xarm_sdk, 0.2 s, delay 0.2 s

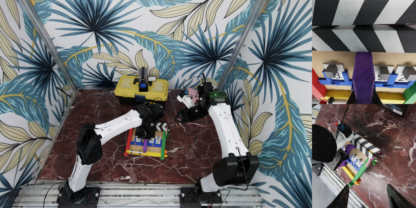R 299 -196 265, 18 55 -82, 50 -77 -40, 56. L 263 -22 115, 0 0 -100, -11 -99 0, 16. Camera -109 -63 898, 62 -1 -79, 0 -100 2
right.set_servo_cartesian([299.0, -195.5, 264.9, -153.8, -24.3, 21.8])
right.set_gripper_position(521)
left.set_servo_cartesian([263.3, -22.2, 114.9, 179.8, 0.0, -6.4])
left.set_gripper_position(147)

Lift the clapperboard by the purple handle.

right.set_servo_cartesian([310.6, -167.8, 299.2, -151.2, -39.7, 36.7])
right.set_gripper_position(525)
left.set_servo_cartesian([285.2, -23.6, 134.4, 180.6, -22.9, -14.2])
left.set_gripper_position(0)
